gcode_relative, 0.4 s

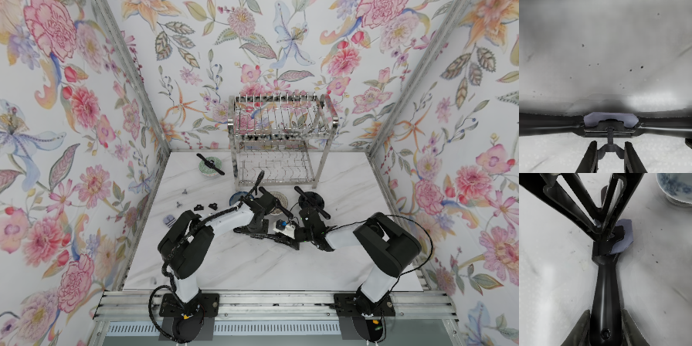R 242 -15 13, 14 80 -59, 99 -17 1, 26. L 251 73 35, 10 -8 -99, -15 -99 6, 24. Camera -113 69 887, 62 -1 -78, 0 -100 1

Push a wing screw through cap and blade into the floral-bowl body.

T1 G91 G1 X0.0 Y0.0 Z0.0 A0.0 B0.0 C0.0 S0.0
T2 G91 G1 X6.0 Y-0.9 Z-0.5 A0.1 B-0.1 C0.0 S11.5
